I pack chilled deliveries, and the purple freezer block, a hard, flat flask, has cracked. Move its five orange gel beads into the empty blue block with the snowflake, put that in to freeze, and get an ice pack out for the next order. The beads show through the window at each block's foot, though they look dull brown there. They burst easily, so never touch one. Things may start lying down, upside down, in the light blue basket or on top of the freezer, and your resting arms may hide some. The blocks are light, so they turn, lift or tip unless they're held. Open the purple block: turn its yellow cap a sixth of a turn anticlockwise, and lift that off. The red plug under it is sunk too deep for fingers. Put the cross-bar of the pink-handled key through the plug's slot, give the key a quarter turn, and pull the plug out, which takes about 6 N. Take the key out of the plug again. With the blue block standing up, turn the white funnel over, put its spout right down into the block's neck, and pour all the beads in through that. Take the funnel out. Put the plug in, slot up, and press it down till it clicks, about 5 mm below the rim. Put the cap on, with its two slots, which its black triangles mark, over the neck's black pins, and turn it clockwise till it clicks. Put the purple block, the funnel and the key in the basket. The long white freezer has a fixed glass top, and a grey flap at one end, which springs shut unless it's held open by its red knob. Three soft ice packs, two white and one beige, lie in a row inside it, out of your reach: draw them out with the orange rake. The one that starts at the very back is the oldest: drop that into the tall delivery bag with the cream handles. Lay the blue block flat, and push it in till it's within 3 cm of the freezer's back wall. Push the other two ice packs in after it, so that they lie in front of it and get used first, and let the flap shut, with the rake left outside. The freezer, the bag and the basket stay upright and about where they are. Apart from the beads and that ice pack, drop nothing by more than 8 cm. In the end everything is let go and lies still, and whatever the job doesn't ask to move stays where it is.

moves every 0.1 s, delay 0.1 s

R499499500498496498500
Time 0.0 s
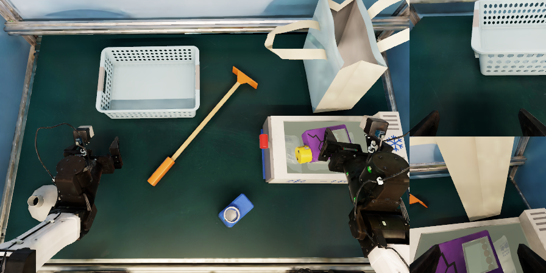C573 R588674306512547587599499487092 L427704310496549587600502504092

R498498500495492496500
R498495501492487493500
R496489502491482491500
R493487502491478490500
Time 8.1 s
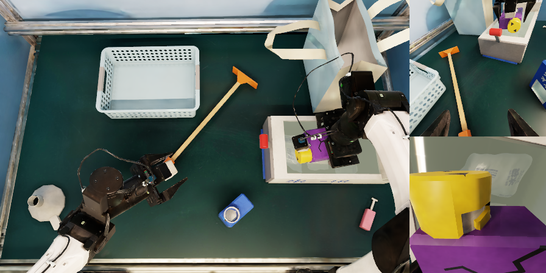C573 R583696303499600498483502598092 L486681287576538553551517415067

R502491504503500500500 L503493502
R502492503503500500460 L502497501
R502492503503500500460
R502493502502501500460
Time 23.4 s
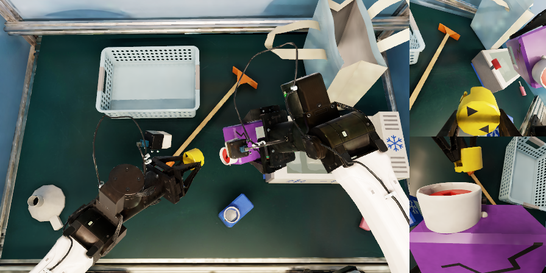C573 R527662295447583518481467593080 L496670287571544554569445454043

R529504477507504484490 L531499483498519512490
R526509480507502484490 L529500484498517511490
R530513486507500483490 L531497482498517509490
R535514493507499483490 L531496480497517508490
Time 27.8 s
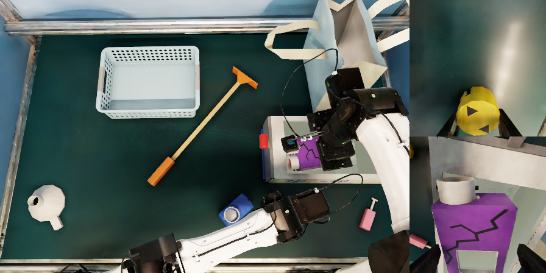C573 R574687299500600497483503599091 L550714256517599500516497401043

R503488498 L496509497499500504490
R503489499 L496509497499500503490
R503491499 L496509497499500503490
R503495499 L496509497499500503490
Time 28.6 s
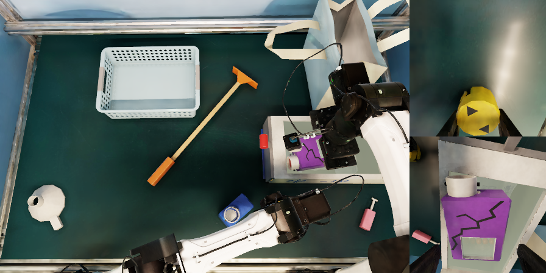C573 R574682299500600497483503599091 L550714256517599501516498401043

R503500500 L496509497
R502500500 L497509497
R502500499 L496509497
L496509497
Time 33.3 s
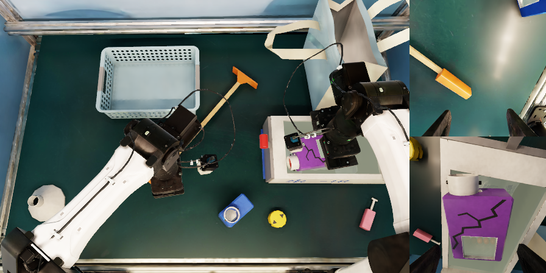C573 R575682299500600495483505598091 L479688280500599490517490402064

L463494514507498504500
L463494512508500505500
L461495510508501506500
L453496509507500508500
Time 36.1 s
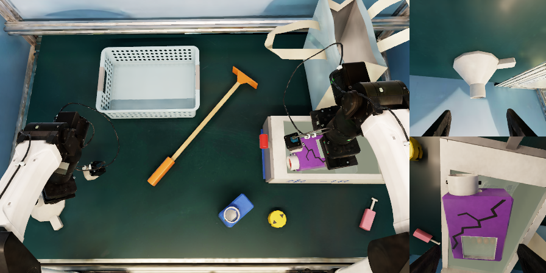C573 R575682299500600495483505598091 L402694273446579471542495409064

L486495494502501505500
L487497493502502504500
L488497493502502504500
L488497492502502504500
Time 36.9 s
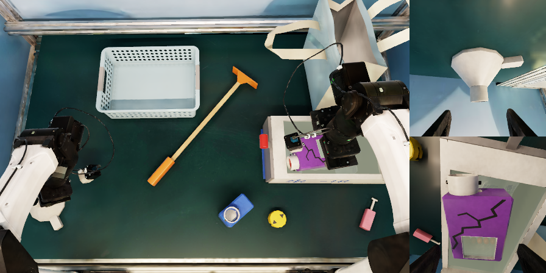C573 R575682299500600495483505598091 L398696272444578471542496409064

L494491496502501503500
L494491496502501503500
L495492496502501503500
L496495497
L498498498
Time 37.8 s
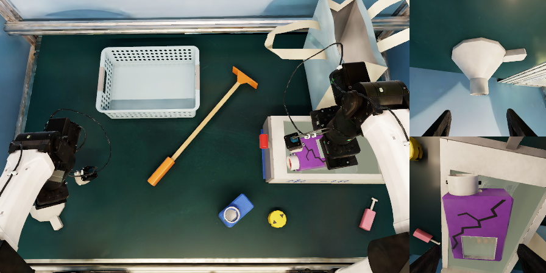C573 R575682299500600495483505598091 L397694271441576473541499409064

L496503499
L493505497502499500500
L488509495
L485511495503499500500
L485513498
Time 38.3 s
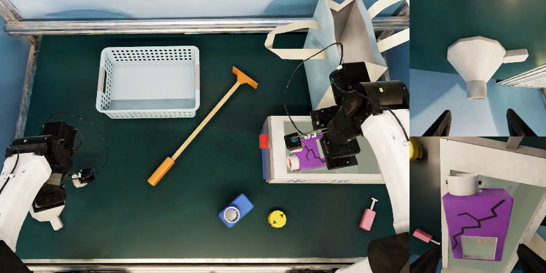C573 R575682299500600495483505598091 L394696268442577472542499409064

L486515500
L488515501
L489515502
L491512503501501500500
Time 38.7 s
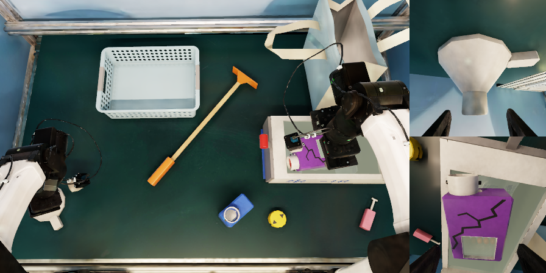C573 R575682299500600495483505598091 L390701266443577472543499410064

L493509504
L496506504
L498505503
L500503501
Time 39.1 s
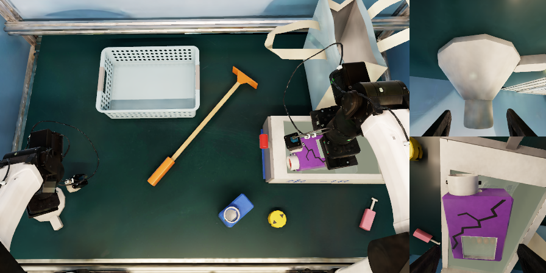C573 R575682299500600495483505598091 L388703266442577473543501410064

L500502501
hold
hold
L500502500500500500460
L500502500500500500460
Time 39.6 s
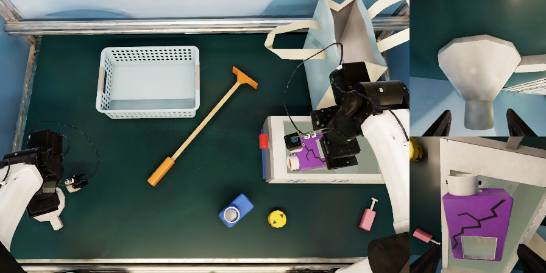C573 R575682299500600495483505598091 L388703266442577473543501410055

L500502500500500500460
L500501500499500500470
L500501500500500500471
L500501500500500500471
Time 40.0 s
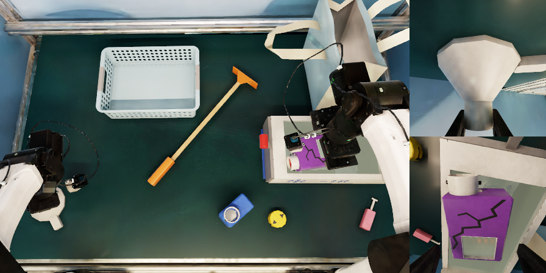C573 R575682299500600495483505598091 L388703266442577473543501410030

L500487501
L500473502
L500465501
L500460501
L501470498
L501480495
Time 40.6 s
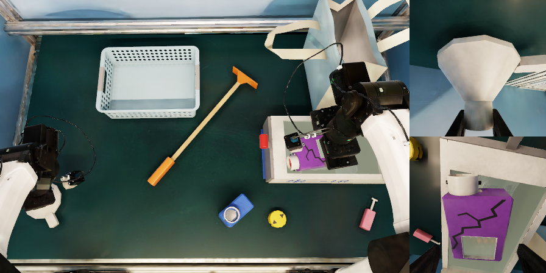C573 R575682299500600495483505598091 L387696268442577474543502410030

L501488495
L501490497
L501490499
L500490500
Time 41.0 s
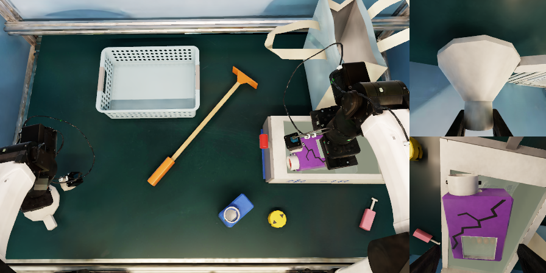C573 R575682299500600495483505598091 L388695266442577473543500410030

L500491501
L500493501
L500496500
hold
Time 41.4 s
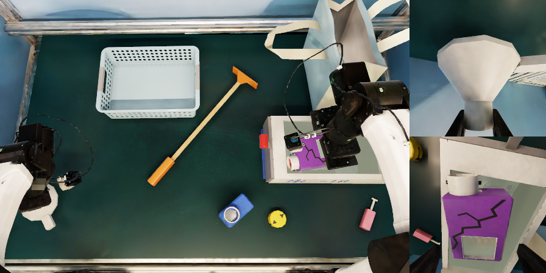C573 R575682299500600495483505598091 L388692266442577473543501410030

hold
hold
hold
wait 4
R490493497502504504464 L509499506503499496490
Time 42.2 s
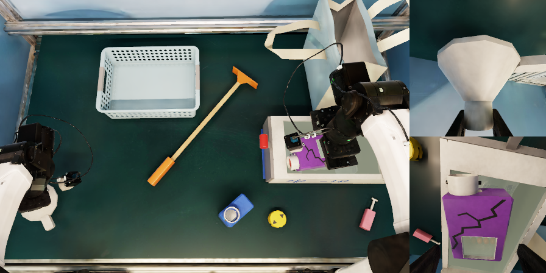C573 R575682299500600495483505598091 L388692266442577473543501410030

R481486494503507508464 L518498510507499492490
R471477490504513513480 L527493516512499487490
R463469488506517516500 L534490518515498484490
R458464486505520518500 L537488520518498481490
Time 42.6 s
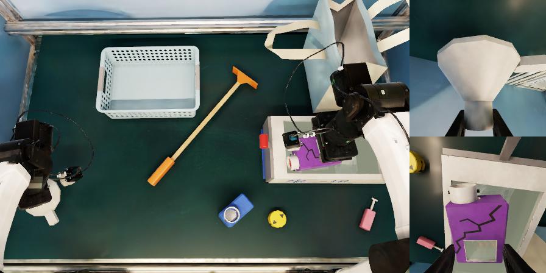C573 R571680298493600497490502599056 L391690269447582478543505410030

R457463486504521520500 L539489520518498479490
R468473490501516516500 L531496513513499482490
R468473489499516517500 L532498514513499481490
R465472489498516518500 L534498516515500480490
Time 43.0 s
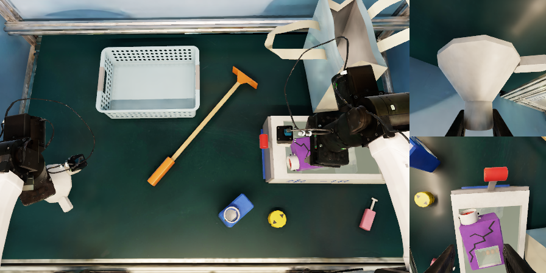C573 R561671295478597505507497600056 L398686274460591492546513412030

R470474490499513515500 L529498515513500484490
R467468490499513517500 L531499517516500482490
R465464490499515519500 L535503518517500480490
R469469493499512517500 L531505516514500482490
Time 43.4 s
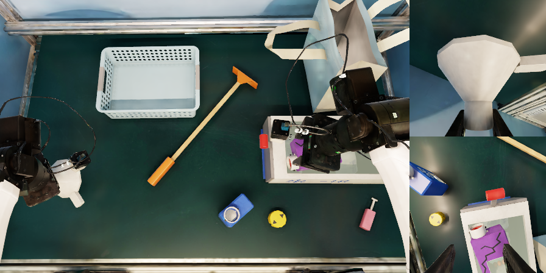C573 R553666292466594506520501598056 L405684277473596502548516414030

R466466493499512519500 L532505515515500481490
R464462495498512520500 L534504516516500480490
R468466498499510518500 L530504515514500483490
R465463495498510519500 L533501517516500482490
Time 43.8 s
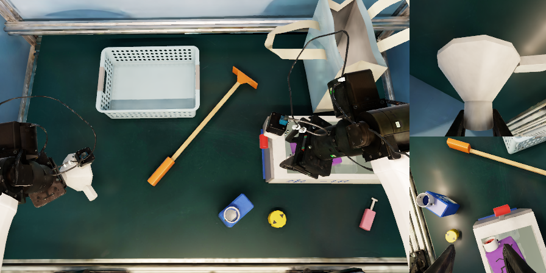C573 R545659289453588506531510595056 L412684278487598514551519416030

R464461493496510521500 L536499520518501481490
R469465494497508518500 L532501517515501484490
R467462493496508519500 L535497518517502482490
R465459492493508520500 L538494521520502481490
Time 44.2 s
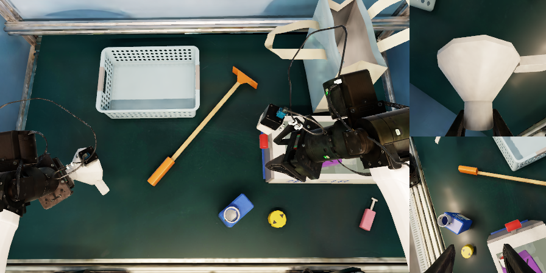C573 R537653287441581506538521590056 L418683281498596526554523419030

R470464493495506517500 L532496518517502483490
R467462493493505518500 L536491518518503482490
R465463492491505519500 L539488520520503481490
R460460491488505521500 L546484519523504479490
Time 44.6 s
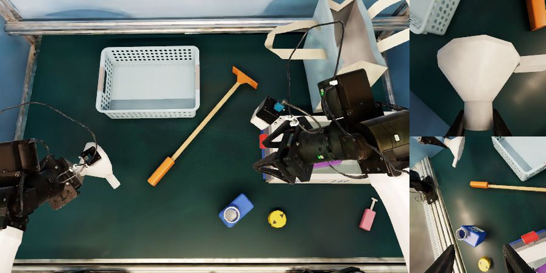C573 R529646285431573503540534585056 L425681283510591539557527422030

R457460492485504522500 L549479518525505478490
R458459492483503521500 L549471518527506478490
R458458492482502521500 L549466517528506478490
R459462493482501519500 L547462515528505479490
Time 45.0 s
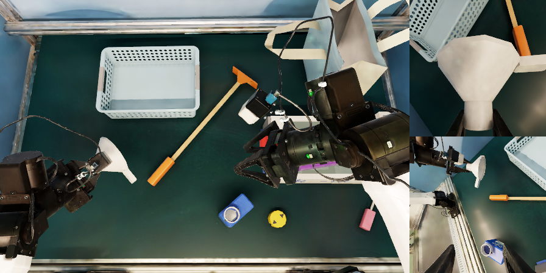C573 R518637281420560496536553576056 L437677284524579556559534427030

R461464493482500517500 L544458514528504480490
R462470494484500514500 L541454512528503481490
R462477495487499512500 L539452511528502480490
R469486497492500508500 L538451507528501479490
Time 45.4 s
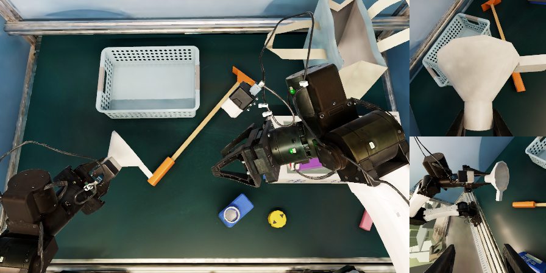C573 R507630278413548487530571564056 L448667285537560571562541433030

R476493500496500506500 L536450505527500478490
R485497504499500504500 L525460506521500482490
R490497504501500504500 L522456504520499482490
R492494504502500504500 L520456502520499482490
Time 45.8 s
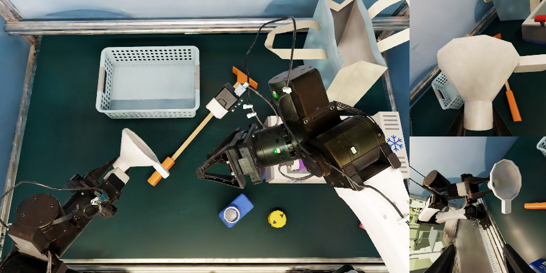C573 R502629277412544484528576558056 L458658283546539580567544440030

R493494503503499503500 L520461499518500484490
R494493501503499503500 L518462498517501484490
R494492501504498503500 L515465499516500484490
R495493501503499503500 L514468498514501485490
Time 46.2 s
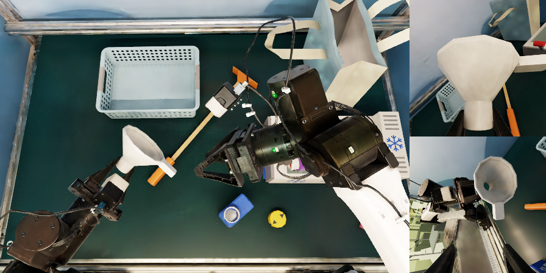C573 R501630277411544485528577558056 L463650282549524584572543445030

R496494502503499503500 L513470497513501486490
R498495502 L511471498512501487490
R499497501 L510474498512501489490
R500498500 L508480499510501491490
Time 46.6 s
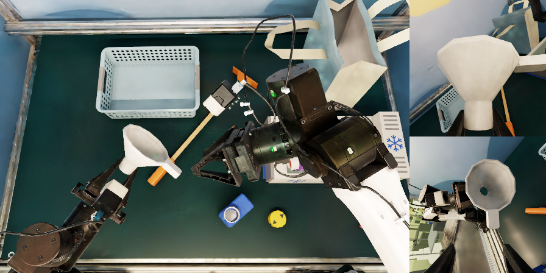C573 R500628277411542485526576560056 L466645280551515585575540448030

L508481499509501491490
L508481498509502490490
L510481496509502490490
L509481496509502490490
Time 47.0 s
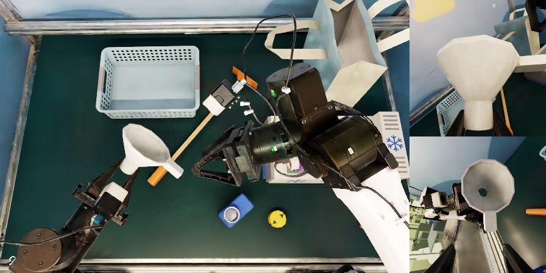C573 R500628277410542485525576561056 L467643280551510586577539450030

L508483497508502491490
L505484498508502492490
L505486499507502493490
L505488499506502494490
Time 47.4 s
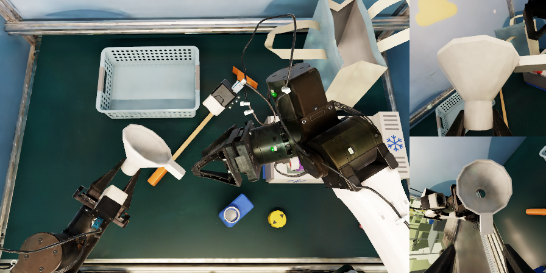C573 R500628277410542485525576561056 L468642279551507586578538450030

L505488499506502494490
L505488498506502494490
L505488498506502495490
L503487499506502495490
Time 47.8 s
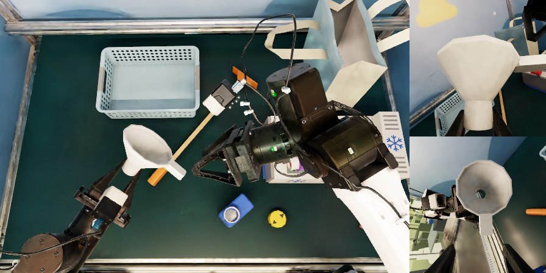C573 R500628277410542485525576561056 L468642279552505585578537450030

L501487500505501496490
L501490500504501497490
L501494500
L500498500
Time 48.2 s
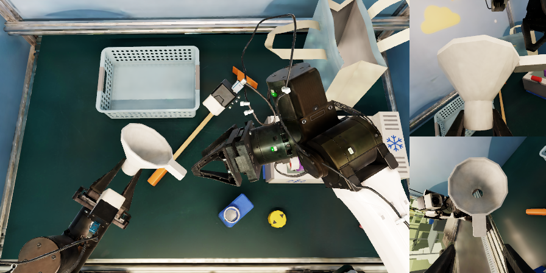C573 R500628277410542485525576561056 L469638279553499585579537451030

hold
L501503499
L501503500
L501503500
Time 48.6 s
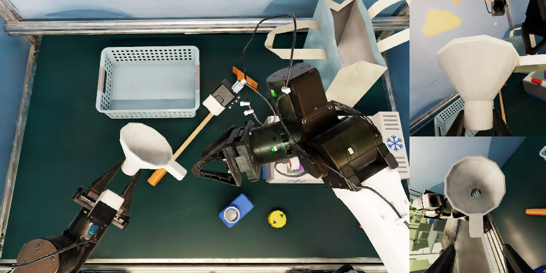C573 R500628277410542485525576561056 L469638279553498585579536451030

L500502500
hold
hold
L500502501
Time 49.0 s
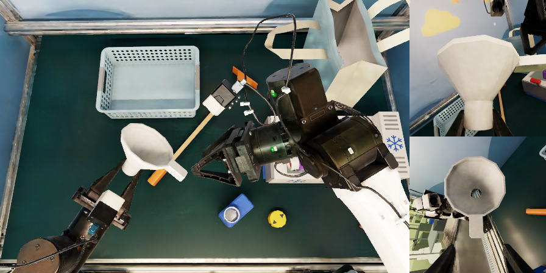C573 R500628277410542485525576560056 L469638279554498584579536451030

L499502501
L499502500
hold
hold
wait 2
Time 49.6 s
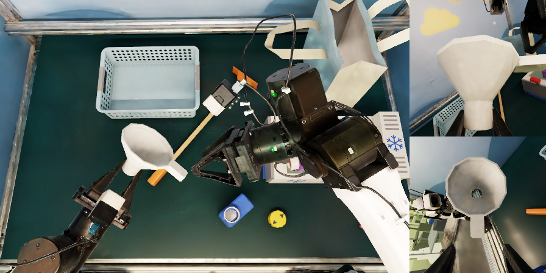C573 R500628277410542485525576560056 L469638279554499584579537451030

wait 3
R498500498501500501500
R497499496502500502500
R490504494503500503500
R483508492504500503500
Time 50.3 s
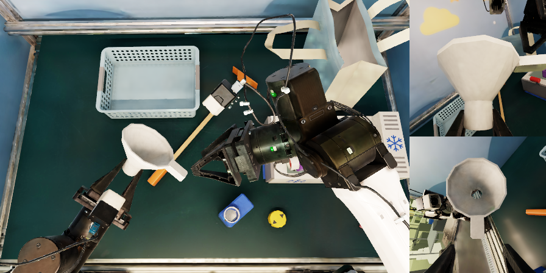C573 R500629278410542485525575561056 L469638279554499584579537450030

R479506492504501503500
R480502497504502503500
R484500501504503502500
R487500502503503502500
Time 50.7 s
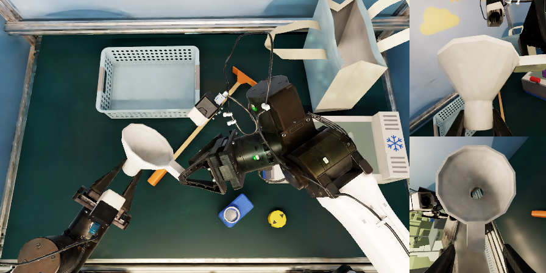C573 R494633275410540483522576561056 L469638279554499584579537450030

R489500502502503501500
R491503502501503500500
R491504502501503500500
R491507502
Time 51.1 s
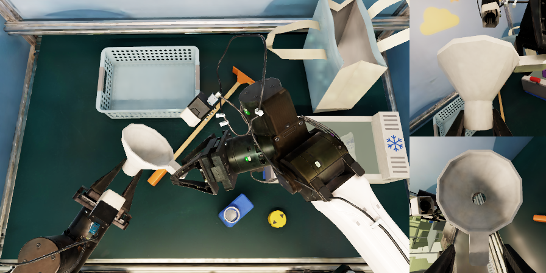C573 R491633275410540484522575562056 L469638279554499584579537450030

R493507502
R495505502
R498502502
R499501500
